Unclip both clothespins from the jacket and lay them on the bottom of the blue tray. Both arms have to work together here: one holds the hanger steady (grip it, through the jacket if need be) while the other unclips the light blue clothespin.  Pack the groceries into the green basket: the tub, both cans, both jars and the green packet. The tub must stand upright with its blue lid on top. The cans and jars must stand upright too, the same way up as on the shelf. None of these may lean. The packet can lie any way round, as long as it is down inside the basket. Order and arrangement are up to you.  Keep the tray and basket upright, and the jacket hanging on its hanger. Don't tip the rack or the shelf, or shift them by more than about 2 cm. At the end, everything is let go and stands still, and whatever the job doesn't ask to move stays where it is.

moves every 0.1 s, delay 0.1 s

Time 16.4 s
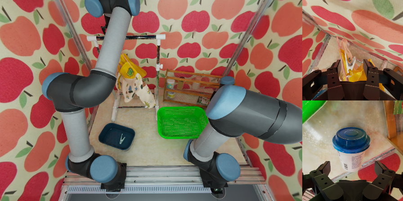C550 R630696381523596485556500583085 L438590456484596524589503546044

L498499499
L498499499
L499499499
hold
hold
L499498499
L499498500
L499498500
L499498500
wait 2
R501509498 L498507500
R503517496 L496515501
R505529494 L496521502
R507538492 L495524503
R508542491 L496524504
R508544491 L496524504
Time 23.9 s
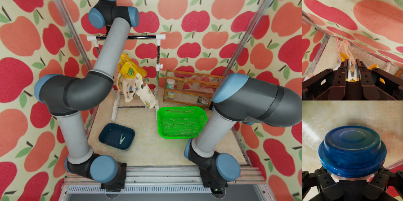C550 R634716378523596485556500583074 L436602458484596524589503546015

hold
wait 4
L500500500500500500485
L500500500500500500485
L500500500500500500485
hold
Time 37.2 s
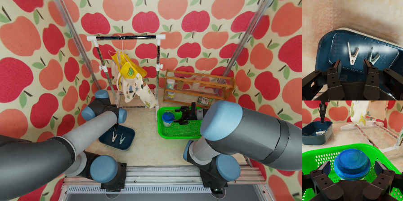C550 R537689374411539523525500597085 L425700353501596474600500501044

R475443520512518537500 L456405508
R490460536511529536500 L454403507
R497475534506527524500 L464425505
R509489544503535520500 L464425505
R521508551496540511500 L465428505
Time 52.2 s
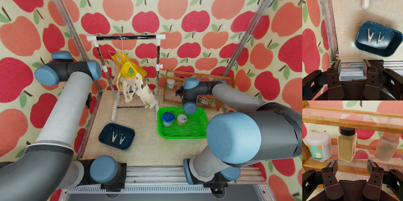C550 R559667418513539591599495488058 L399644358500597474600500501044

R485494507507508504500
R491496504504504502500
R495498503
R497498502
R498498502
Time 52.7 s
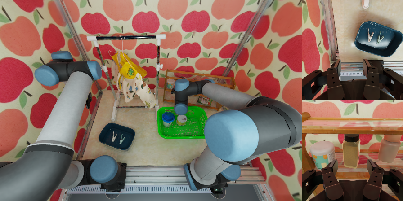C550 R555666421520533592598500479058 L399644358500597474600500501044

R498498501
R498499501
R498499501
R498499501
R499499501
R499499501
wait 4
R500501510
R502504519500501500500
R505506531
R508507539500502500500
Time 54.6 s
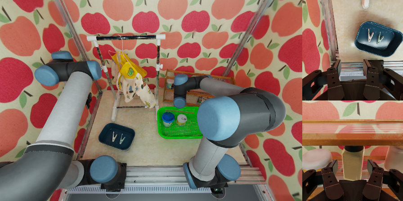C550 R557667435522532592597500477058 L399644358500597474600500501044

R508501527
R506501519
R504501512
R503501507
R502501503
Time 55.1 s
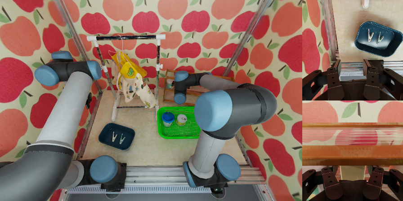C550 R558667442522532592597500477058 L399644358500597474600500501044

R502501501500500500460
R501501500500500500460
R501500499500500500460
hold
R500500498500500500460
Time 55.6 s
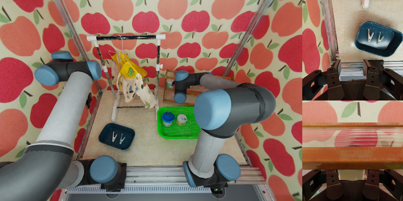C550 R559668443522532592597500477045 L399644358500597474600500501044

R500500498500500500460
R500500498500500500460
R500500498500500500460
hold
hold
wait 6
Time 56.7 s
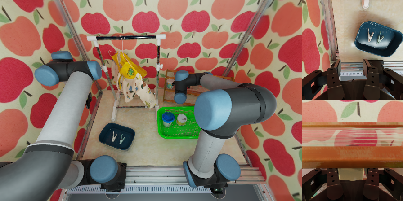C550 R559668443522532592597500477044 L399644358500597474600500501044

hold
R500497500
R500494500
R500492500
R499490501
R498489494
R496489487
R492490472
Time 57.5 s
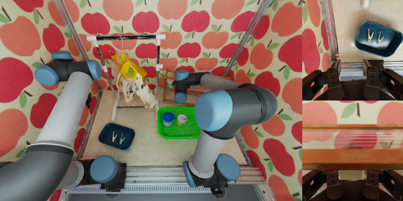C550 R559667442522533592597500477044 L399644358500597474600500501044

R489491458
R487493447
R486494440
R491498432500504501490
R497502426499508501490
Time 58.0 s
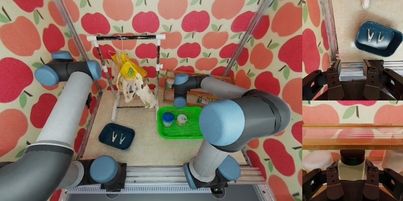C550 R556664429522533592597500477044 L399644358500597474600500501044

R508507416499514501490
R517512407498519501490
R535516407498525502490
R550519409497529502490
R568522425497532502490
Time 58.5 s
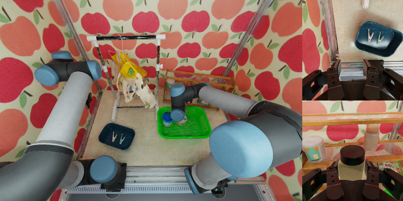C550 R559667404536535587592500462044 L399644358500597474600500501044

R581524440497534502490
R575535458497530501490
R565547471498525501490
R544558482498517501490
R528566489499510501490
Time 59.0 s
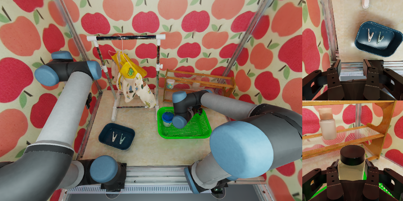C550 R580676387560538570576500435044 L399644358500597474600500501044

R515563494500505500490
R508558497
R504550499
R502545500
R501539500
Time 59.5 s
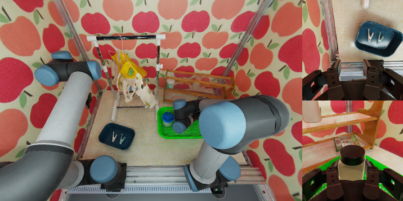C550 R585693385564539566572500430044 L399644358500597474600500501044

R501535500
R501525500
R500517501
R500510501
R500505501
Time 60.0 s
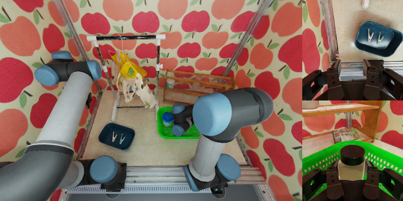C550 R585703385564539566572500430044 L399644358500597474600500501044

R500503501
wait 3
R500502501
R500503501
R500503500
R500504500
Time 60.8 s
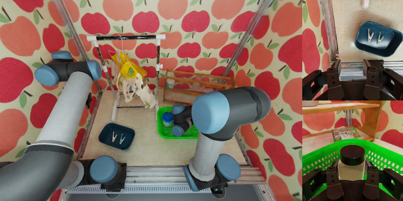C550 R585704385564539566572500430044 L399644358500597474600500501044

R500504500
R500504500
R500504500
R500504500
R500504500
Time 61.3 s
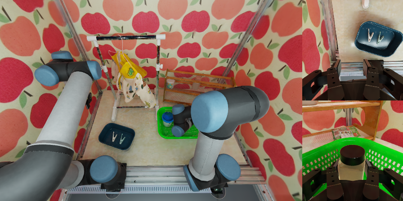C550 R585705385564539566572500430044 L399644358500597474600500501044

R500504500
R500504500
R500504500
R500500500
hold
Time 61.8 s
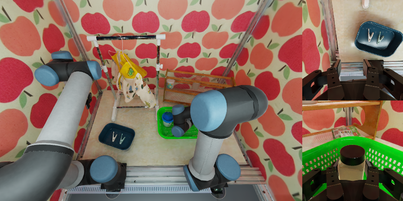C550 R585706385564538566572500430044 L399644358500597474600500501044

R500499500
R500498500
hold
hold
hold
hold
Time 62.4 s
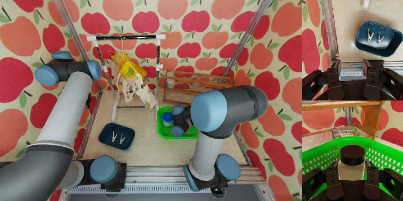C550 R585706385564539566572500430044 L399644358500597474600500501044

hold
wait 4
R500500500500500500514
R500500500500500500512
R500500500500500500512
R500500500500500500512
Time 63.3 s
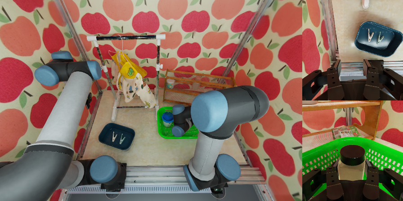C550 R586706385564539566572500430045 L399644358500597474600500501044

R500500500500500500510
hold
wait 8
R500490500
R500480500
R500466500
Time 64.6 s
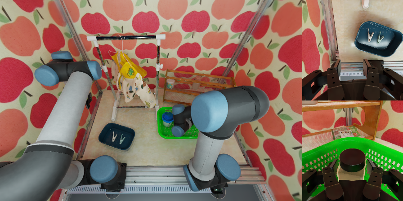C550 R586705385564539566572500430056 L399644358500597474600500501044

R499454500
R503443508498497500521
R506434515496494500521
R514437538491484500521
R521443558487474500521
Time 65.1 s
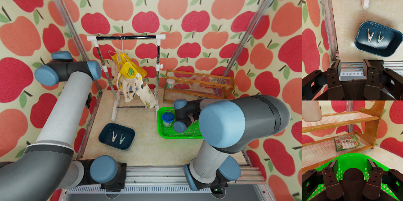C550 R586693386563539566573499431056 L399644358500597474600500501044

R514451567494467499510
R505456570502463498500
R494462560511465498500
R487467550516469498500
R486474537516476498500
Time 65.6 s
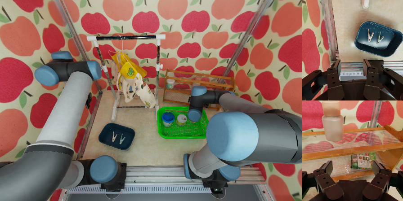C550 R589677405539543582591497458077 L399644358500597474600500501044

R486481527514481499500
R490488516510488499500
R494493509506492500500
R496497504503496500500
R498499501
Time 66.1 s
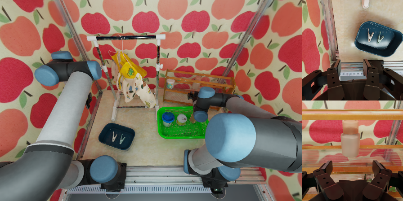C550 R585671413523531592597500475077 L399644358500597474600500501044

hold
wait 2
R502503509
R504504518
R507506532
R509507544
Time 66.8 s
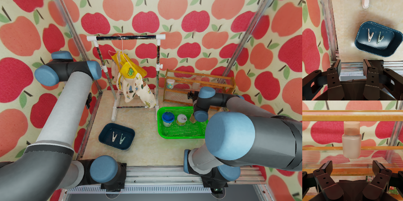C550 R585672415522530593597500477077 L399644358500597474600500501044

R511507550
R512506553
R512505552
R511504550
R510503544
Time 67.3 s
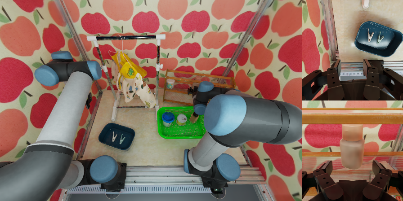C550 R588673429522530593597500477077 L399644358500597474600500501044

R509502538
R508502532
R507502528
R505501521
R503501514
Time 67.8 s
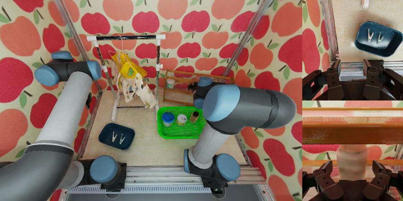C550 R591674440522530593597500477077 L399644358500597474600500501044

R502501509
R501501505
R501501503500500500460
R501501502500500500460
R500501502500500500460
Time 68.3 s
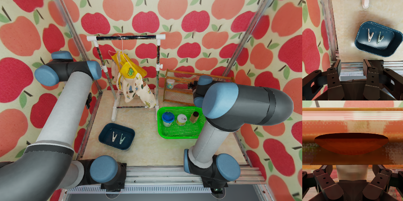C550 R591674442522530593597500477077 L399644358500597474600500501044

hold
R500501501500500500460
R500501501500500500460
R500501501500500500460
R500501501500500500460
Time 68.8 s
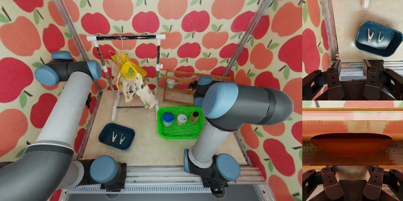C550 R591674442522530593597500477058 L399644358500597474600500501044

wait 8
R500498500
R500495500
R500493500
R500491499
R498490491
R496491483
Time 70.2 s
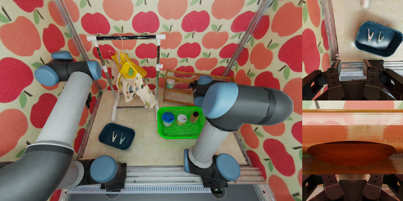C550 R591673442522530593597500477058 L399644358500597474600500501044

R492492468
R489494454
R486495444
R484496437
R482497434
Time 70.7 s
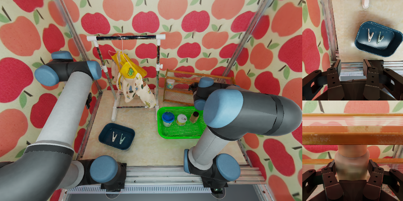C550 R589671433522530593597500477058 L399644358500597474600500501044

R480498433500499500490
R469499432500497500490
R459501431500494500490
R444502428500491500490
R432503426500489500490
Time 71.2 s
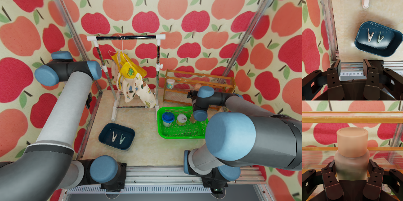C550 R582671413520530593598500479058 L399644358500597474600500501044

R424504423500488500490
R420505422500487500490
R418505421500486500490
R417505420500486500490
R416506420500485500490
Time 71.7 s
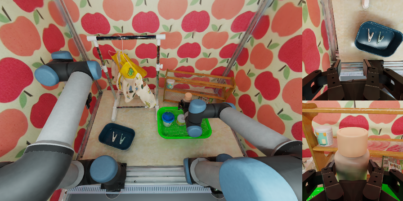C550 R559672391508530595600500491058 L399644358500597474600500501044

R416507421500485500490
R415509422500484500490
R414510423500483500490
R413513426500481500490
R411515428500479500490
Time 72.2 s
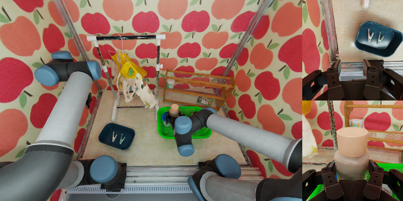C550 R533674368493530595600500508058 L399644358500597474600500501044

R408521433500476501490
R406526437500474501490
R405533444500471501490
R405538450500469501490
R418547460500472500490
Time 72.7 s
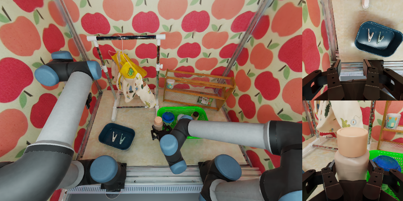C550 R506681349469530590595500532058 L399644358500597474600500501044

R431555468500475500490
R452559478500483500490
R470562486500489500490
R485558491500494500490
R493553495500497500490
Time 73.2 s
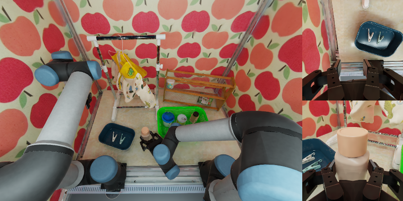C550 R486697340450530581585500553058 L399644358500597474600500501044

R498545496
R500538497
R500527498
R501518498
R501510498
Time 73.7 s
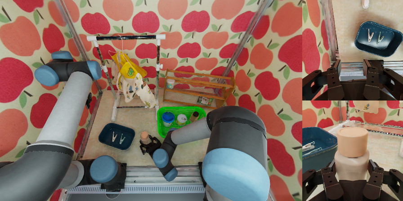C550 R485710339448530580584500554058 L399644358500597474600500501044

R501505498
R501503498
R500501498
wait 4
R501501499
R501502500
R501503500
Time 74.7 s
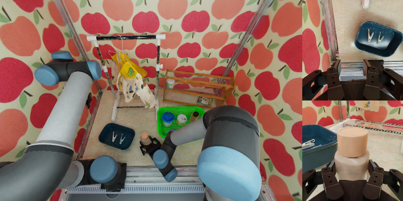C550 R485712339448530580584500554058 L399644358500597474600500501044

R500504500
R500505500
R500504500
R500504500
R501504500
R501504500
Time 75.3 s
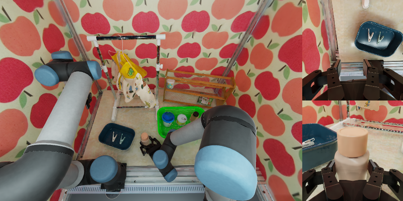C550 R485713339448530580584500555058 L399644358500597474600500501044

R500500500
hold
R500499500
R500498500
R500497500
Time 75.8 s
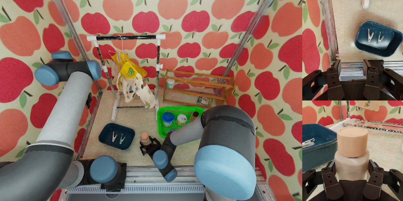C550 R485713339448530580584500554058 L399644358500597474600500501044

R500497500
R500498500
R499498501500500501519
R499498501500500501519
R499498501500500501519
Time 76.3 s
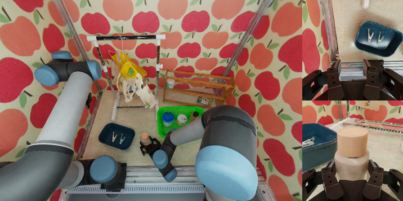C550 R485713339448531580584500554058 L399644358500597474600500501044

R499498501500500501519
R499498501501500501516
R500498501
R500498501
hold
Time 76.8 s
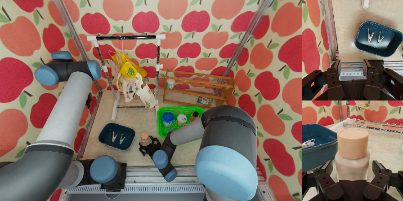C550 R485713339448530580584500555077 L399644358500597474600500501044

hold
hold
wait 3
R501496498495500497500
R502492497491500494500
R504487495482500489500
